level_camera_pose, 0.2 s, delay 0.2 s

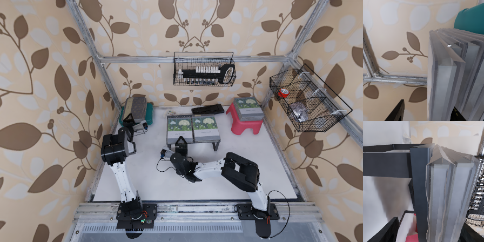R -10 754 456, -2 13 99, 0 -99 13, 71. L -344 753 650, -7 -5 100, -2 100 5, 50. Camera 887, -1 77 63, 100 1 0
R498689364498513599500401513071 L414688412493495600498600505050

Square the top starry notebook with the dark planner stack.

R496694361495514599499401514072 L415695409492500600501600500051
